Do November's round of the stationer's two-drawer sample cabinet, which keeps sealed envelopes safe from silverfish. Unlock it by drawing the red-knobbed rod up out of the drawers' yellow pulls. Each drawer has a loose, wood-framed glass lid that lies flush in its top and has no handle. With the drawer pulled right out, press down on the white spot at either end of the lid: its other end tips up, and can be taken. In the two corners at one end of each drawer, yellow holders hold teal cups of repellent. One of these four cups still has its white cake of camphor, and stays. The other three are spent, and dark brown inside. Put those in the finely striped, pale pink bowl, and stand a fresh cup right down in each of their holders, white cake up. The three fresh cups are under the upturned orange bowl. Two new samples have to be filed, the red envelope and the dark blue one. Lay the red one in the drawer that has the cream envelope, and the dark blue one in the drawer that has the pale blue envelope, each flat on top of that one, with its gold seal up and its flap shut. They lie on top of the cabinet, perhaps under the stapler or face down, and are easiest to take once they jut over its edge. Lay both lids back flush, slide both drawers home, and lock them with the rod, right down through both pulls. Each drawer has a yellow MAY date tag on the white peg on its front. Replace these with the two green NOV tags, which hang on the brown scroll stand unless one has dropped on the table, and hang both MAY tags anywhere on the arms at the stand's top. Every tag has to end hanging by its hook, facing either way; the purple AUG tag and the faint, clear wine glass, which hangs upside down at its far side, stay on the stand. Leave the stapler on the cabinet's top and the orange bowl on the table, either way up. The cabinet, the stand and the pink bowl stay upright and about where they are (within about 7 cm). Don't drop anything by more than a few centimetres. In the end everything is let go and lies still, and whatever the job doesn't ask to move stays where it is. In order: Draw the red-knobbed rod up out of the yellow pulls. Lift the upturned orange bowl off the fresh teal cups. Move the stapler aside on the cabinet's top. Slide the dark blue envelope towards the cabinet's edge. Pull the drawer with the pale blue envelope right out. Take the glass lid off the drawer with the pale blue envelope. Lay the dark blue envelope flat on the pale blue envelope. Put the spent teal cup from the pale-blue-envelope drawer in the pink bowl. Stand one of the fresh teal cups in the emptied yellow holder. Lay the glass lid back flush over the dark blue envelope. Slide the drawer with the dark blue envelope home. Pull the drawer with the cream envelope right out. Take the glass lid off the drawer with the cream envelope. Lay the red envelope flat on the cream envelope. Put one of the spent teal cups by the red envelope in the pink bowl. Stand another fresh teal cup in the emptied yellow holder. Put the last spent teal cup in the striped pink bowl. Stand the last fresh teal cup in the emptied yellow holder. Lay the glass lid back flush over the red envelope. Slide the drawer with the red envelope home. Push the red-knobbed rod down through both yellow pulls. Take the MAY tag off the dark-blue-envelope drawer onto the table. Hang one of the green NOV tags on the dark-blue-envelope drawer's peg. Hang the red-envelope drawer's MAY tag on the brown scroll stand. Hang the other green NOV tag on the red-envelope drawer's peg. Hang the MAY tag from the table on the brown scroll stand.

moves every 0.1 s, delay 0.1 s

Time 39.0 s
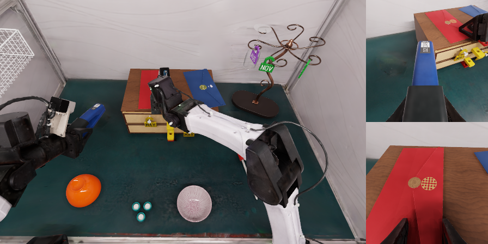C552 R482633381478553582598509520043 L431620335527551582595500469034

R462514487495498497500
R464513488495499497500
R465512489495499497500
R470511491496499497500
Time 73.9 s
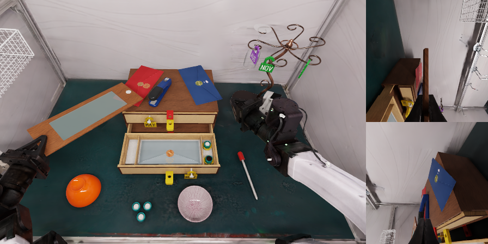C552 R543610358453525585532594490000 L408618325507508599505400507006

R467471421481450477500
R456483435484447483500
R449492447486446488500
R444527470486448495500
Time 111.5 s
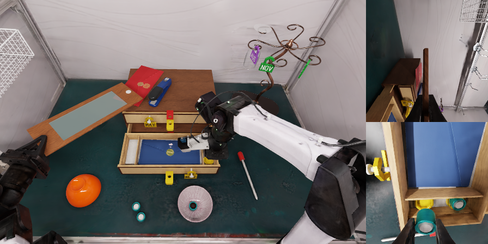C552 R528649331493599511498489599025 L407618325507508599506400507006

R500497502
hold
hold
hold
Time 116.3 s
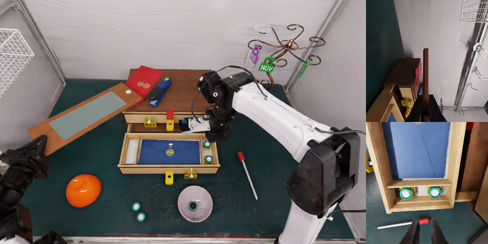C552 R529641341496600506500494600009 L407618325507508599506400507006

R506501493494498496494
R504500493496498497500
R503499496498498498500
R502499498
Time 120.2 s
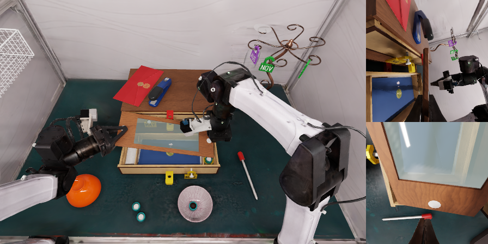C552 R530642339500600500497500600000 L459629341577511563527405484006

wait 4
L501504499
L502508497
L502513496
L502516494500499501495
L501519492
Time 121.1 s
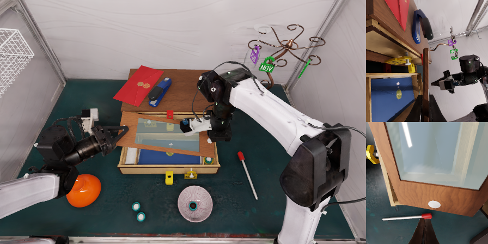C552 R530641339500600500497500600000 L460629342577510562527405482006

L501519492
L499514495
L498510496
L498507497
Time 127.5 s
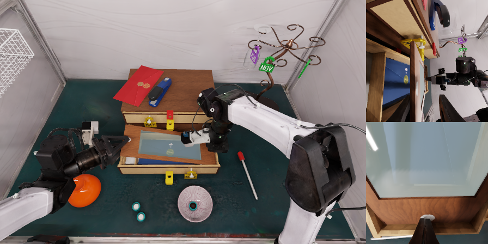C552 R531656338499600503498497600000 L457634332574521564529404497034

R502510497496500498500 L471495461487500502506
R502509498496500498500 L481501450477502506500
R501507499497500498500 L489504442468502510500
R500506500497500499500 L505506440463504516500
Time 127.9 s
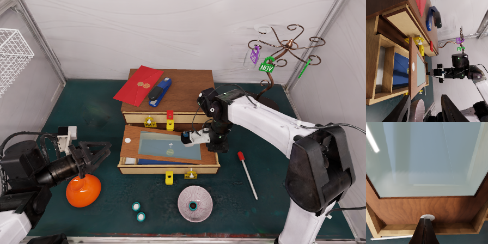C552 R531656338499600503498497600000 L449626321572529563537407500039

R500504500497500499500 L514511437459503521500
R500503501 L524517444461503527500
R499502501 L526524454465500532500
R498499502 L523532472471496537500
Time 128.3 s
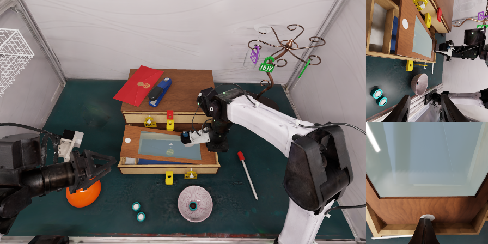C552 R531656338500600501498499600000 L461623303571558539558420512039

R498496502 L520532491479491540500
R498494503 L521535510488490541500
R498493504 L523535522496490540500
R498485504 L523537530502492537500
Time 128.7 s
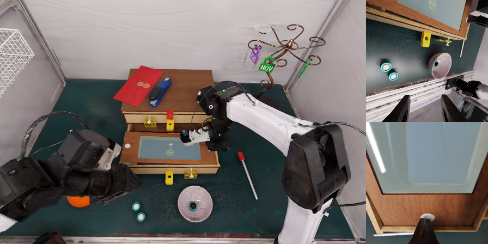C552 R531654339500600501498499600000 L476634296546587518586452514039

R499478503 L524537534505495534500
R503468501502506505520 L523537537508498529500
R507460498505512510520 L524538539510500526500
R516457494509522519513 L520538538511501523500
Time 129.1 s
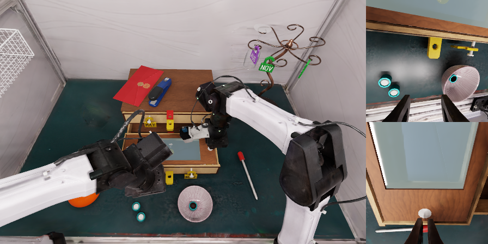C552 R531651339499600499501501600019 L487648303517597517598481508039

R521453492513530527500 L519536537511503521500
R521451494517534533500 L512526532510501516500
R516451499519535536500 L506517527509500512500
R513452503521533539500 L498507519508497509500
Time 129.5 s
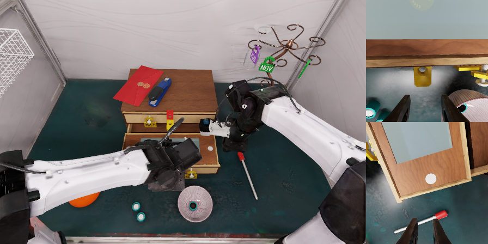C552 R541642333481598511531496595019 L494658309505598521600495500039

R513451505522532540500 L495502515507496507500
R512452506522527537500 L494501512506495506500
R509450508522523534500 L493502511505495505500
R503456510519515527500 L493502510504494505500
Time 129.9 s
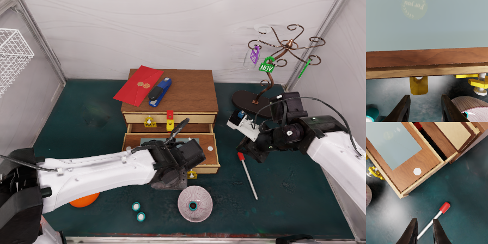C552 R550634330460584537564497577019 L495659311503597524600497498039

R501463510516509521500 L492502509504494505500
R496470510512504514500 L493502508503495504500
R495476509510501509500 L493501505502495503500
R495477507509499506500 L496500503501497502500
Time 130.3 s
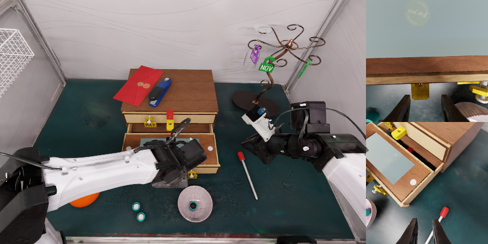C552 R552629331452573549573503568019 L495659313500596527600500500039

R496479506509499504500 L497500501
R497480506508499503500 L498500500
R498481506508500503500 L498501499
R498483505508500502500
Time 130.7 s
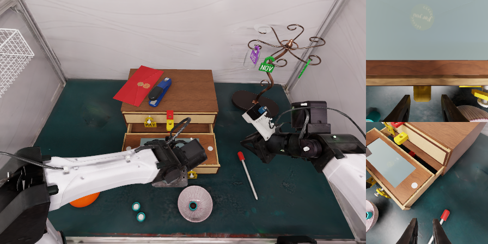C552 R551627331450570550573503569019 L494659314499596528600501502039

R499486504506500501500
R500491503504500500500
R500496502
R500498502
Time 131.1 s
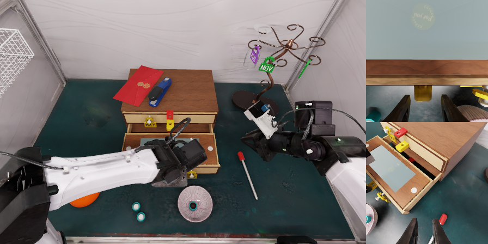C552 R551624332449567554573500569019 L494659314498596528600501502039

R500498502
R501498502
hold
hold
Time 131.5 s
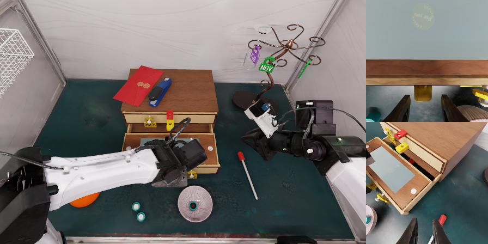C552 R551623332449566554573499569019 L494659314498596528600501502039

R500502500
R501502500
R501502500
R500502500
R500502500
R501502500
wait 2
L502506501500500499500
L503513502
L502518502
L499521501
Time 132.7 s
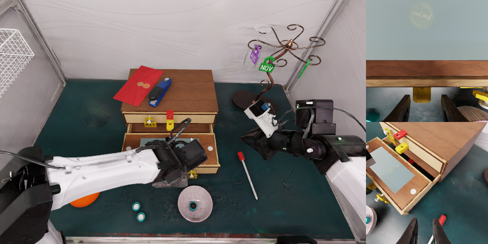C552 R551623333449567554573500569019 L495661314499596528600501502039

L498518500
L498515501
L499509502
L499506502
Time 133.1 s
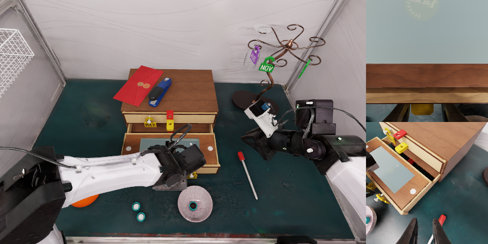C552 R551623333449567554573500569019 L494666313498596527600501501039

L499504502500499500495
L498503502500499500495
L498503501500499501490
L498503501500499500490
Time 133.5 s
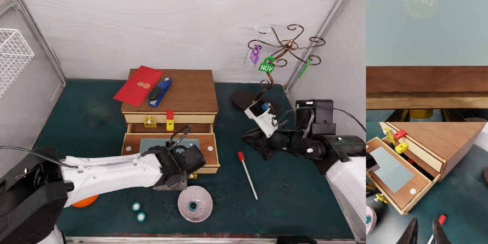C552 R551623333449567554573500569019 L494666313498596527600502502032

L500502501500500500490
L502502501500500499490
L503502501500500499490
L503501501500500499495
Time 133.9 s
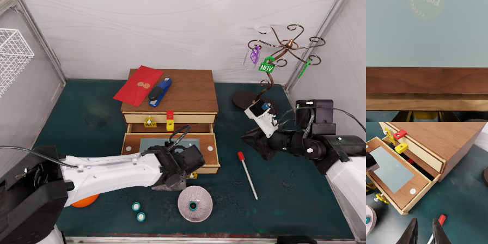C552 R551623333449567554573499569019 L493666313497596527600503502026

L503501501500500499495
L506497516510500498495
L510493531520500497505
L511490549534500496500
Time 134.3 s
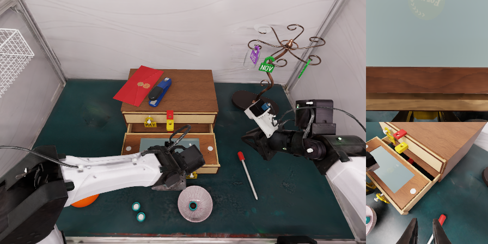C552 R551623333449567554573500569019 L493666315497595530600503502026

L513485561544500496500
L514480568551500495500
L515475571553500494500
L510477572552500496500
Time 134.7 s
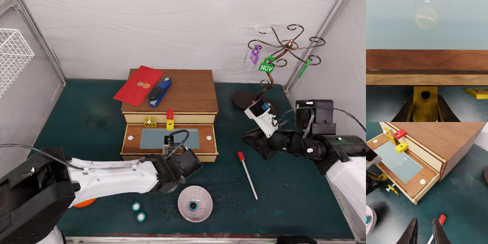C552 R551623333449567554573500569019 L493667330498577564600501502026

L507480569550500498500
L505484563540500499500
L502488556532500500500
L502490543521501500500
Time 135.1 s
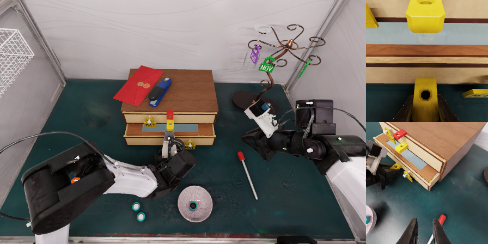C552 R551623333449567554573500569019 L492667349496544589600502503026

L503491532515501499500
L503491524509501500500
L503492522507500500500
L503493520505500500500
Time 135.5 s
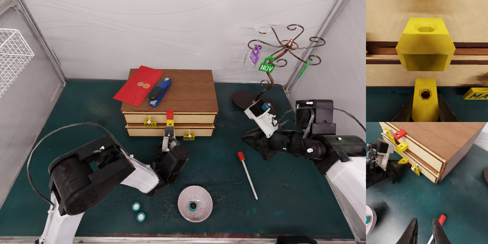C552 R551623333449567554573500569019 L492666357497534594600501503026

L502493519504500500500
L502494514
L503494509
L503494507501500499525
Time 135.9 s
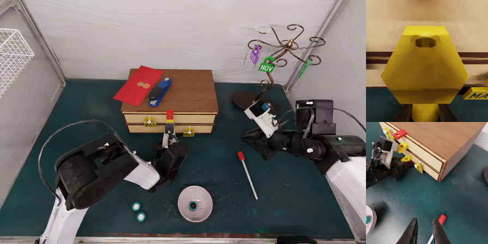C552 R551623333449567554573500569019 L492666360497532595600501503026

L503494507502500499525
L502493507502500499515
L502491506
L502491505
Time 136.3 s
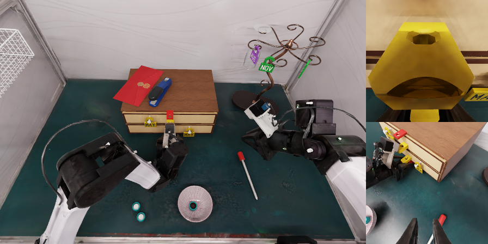C552 R551623333449567554573500569019 L492667361497532595600501502050

L501493503
L500495491501498499500
L498495481
L495495465499498501500
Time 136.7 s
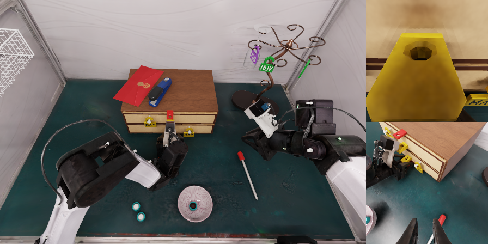C552 R551623333449567554573500569019 L492666362497531595600501503050

L492494452498498502500
L484475446499499502500
L474459445500499502500
L485450475501497500500
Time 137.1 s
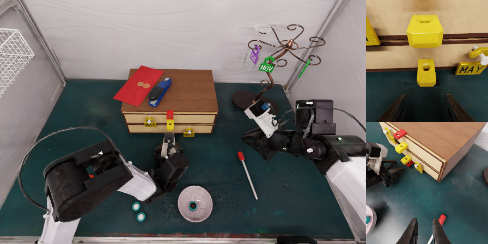C552 R551623333449567554573500569019 L490662346499534594600504499050

L503449505503496497500
L512468519501496498500
L510485517499497501500
L500500507497497504500
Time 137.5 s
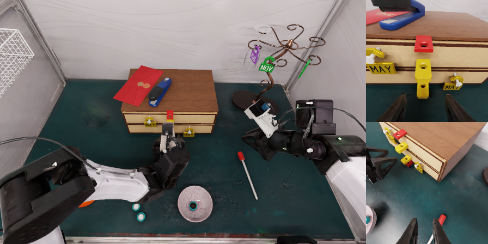C552 R551623333449567554573500569019 L494645349500528596600497501050

L496508501497498504500
L495511498497499504500
L495508498498499503500
L495507498498499503500
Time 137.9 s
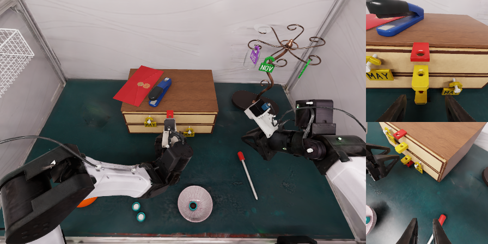C552 R551623333449567554573500569019 L494646350499529596600498502050

L495507498498499503500
L496507498498499502500
L496506498
L497504498
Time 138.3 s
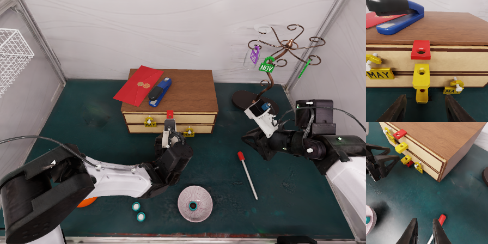C552 R551623333449567554573500569019 L494647350498530595600500502050

L497503499
L497502499
L498502499
hold
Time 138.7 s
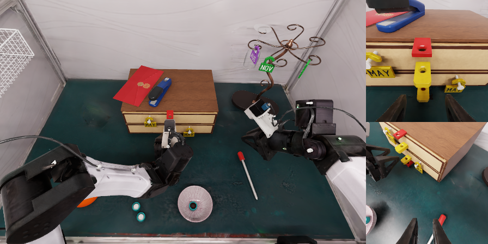C552 R551623333449567554573500569019 L493647350498531595600501502050

hold
hold
L500501507
L500502515
L500502521
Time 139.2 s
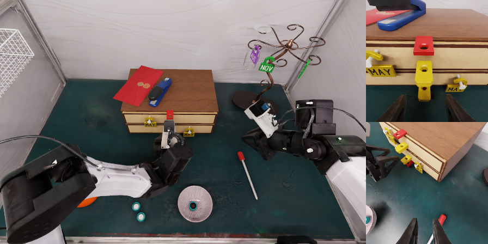C552 R551623333449567554573500569019 L492649350496532595600502504050

L504497525
L509490523502503497500
L512487519503504497500
L512488513503504497500
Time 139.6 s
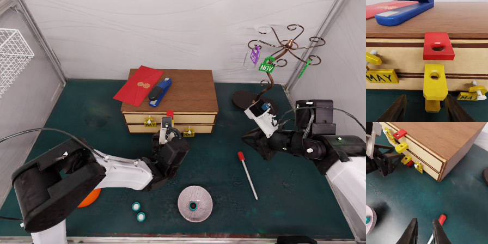C552 R551623333449567554573500569019 L490651356493533594600503506050

L512489508502504497500
L511490506502504497493
L511489506502503497493
L511489506502503497486
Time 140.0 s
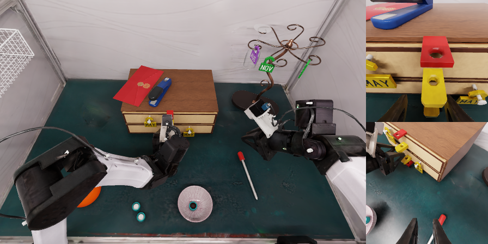C552 R551623333449567554573500569019 L490651357494533594600503506044

L511489506502503497486
L508491505502502498486
L504494503501501499486
L502498501501501500486
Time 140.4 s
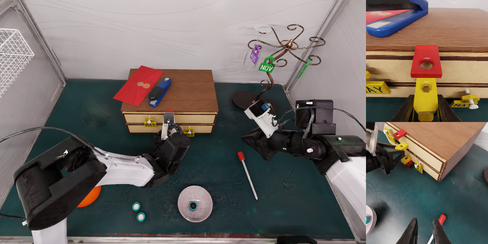C552 R551623333449567554573500569019 L492649358496531595600501504026

L502498501500501500487
L502498501500501500493
L501498501500501500493
L500502499499500500493
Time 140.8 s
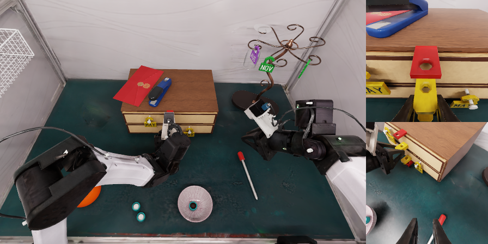C552 R551623333449567554573500569019 L492649358496531595600501504026

L498506498498499501490
L495511486492499502490
L493517473486498502490
L494518450477499502490
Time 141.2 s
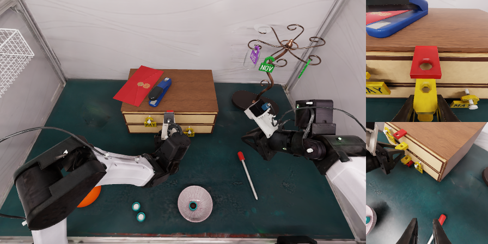C552 R551623333449567554573500569019 L492649358497533594600500503026

L491518429471498503490
L493516415466498503490
L493514411463498502490
L495510415463498501490
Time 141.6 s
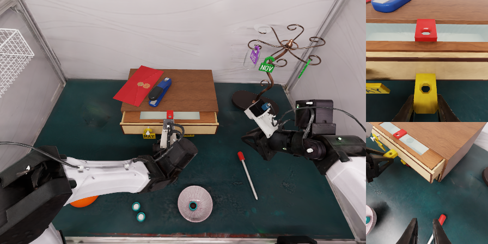C552 R551623333449567554573500569019 L493650340497555583600501503026

L498506418463499500490
L498504430469499500490
L498503441474499500490
L497502452480500500490
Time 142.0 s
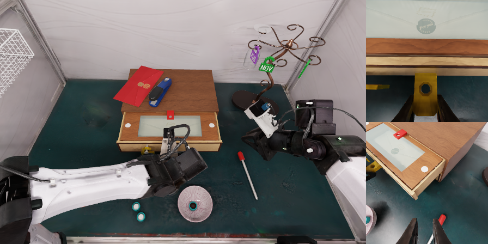C552 R551623333449567554573500569019 L494650324497575566600501503026

L496502459484500500490
L497501465487500500490
L499500468489500499490
L498500473490500499490
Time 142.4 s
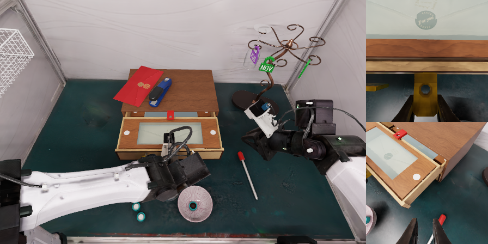C552 R551623333449567554573500569019 L494650318497580559600501503026

L498500477492500499490
L498500480493500499490
L498500481493500500490
L498500482494500499490
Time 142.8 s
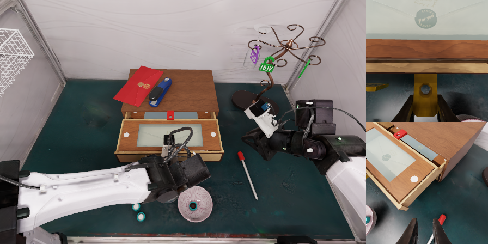C552 R551623333449567554573500569019 L494650317497581558600501503026

L498499482494500499490
L498499484495500500490
L498500489496500500490
L498500494497500500490
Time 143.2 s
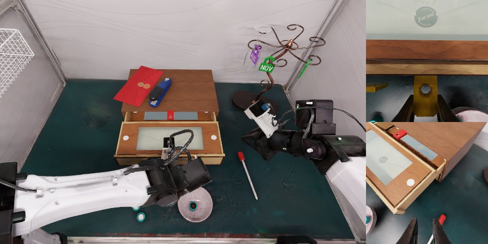C552 R551623333449567554573500569019 L494650313497583555600501503026

L497499498
L498500499
L498500500
L498499501
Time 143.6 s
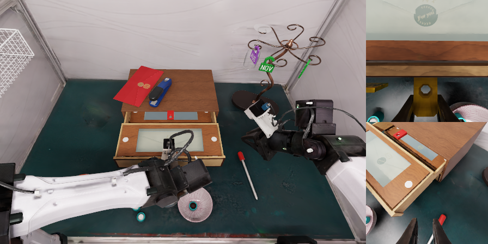C552 R551623333449567554573500569019 L494650312498584554600501503026

L498499501
L498499501
L498499502
L498500502
L498500502
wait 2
R496495502498505508520 L499499501501500500521
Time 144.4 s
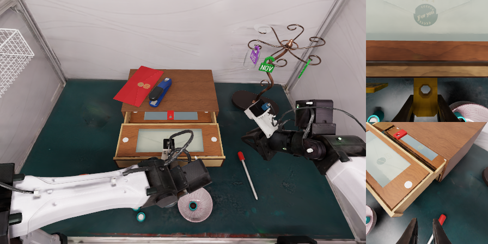C552 R551623333449567554573500569019 L494650312498585553600501503026

R493491505496511516520 L499499501501500500521
R488488505493517528511 L496500502501500502515
R483483504491521536500 L493503504502499505500
R479478503489522543500 L490497500501501508500
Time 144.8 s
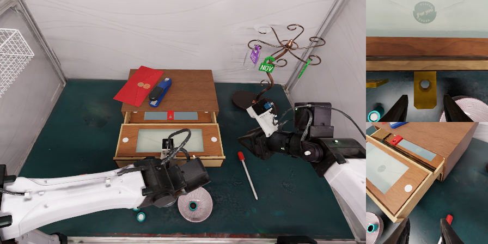C552 R549625333446563556580519556039 L494649310500586551600499502046

R476473504488522547500 L489488497500503510500
R475472504485520549500 L490468498498511513493
R474471503484517550500 L493450500496517514493
R474471502483513549500 L486443508492528520486
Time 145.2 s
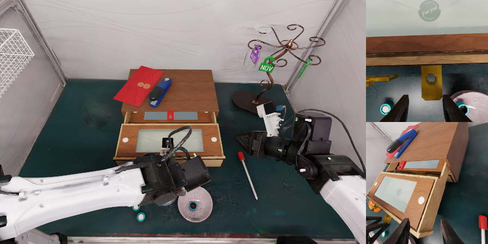C552 R544623333437547561574561529039 L493642309497588547600506495040

R475473501482510548500 L479447513489536524486
R477475500483507543500 L468463521486542527486
R480477500485504537500 L463477523483546528486
R484478500491502527500 L461492525482551526486
